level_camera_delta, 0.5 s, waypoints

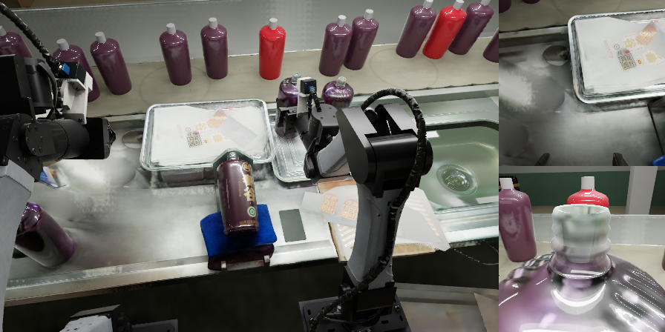R 121 574 648, -25 5 97, 97 0 25, 79. L -266 428 385, 3 71 70, 100 -2 -2, 41. Camera 711, 1 80 60, 100 -1 0

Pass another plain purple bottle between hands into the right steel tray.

R506518502503503500460 L431522450499467502501
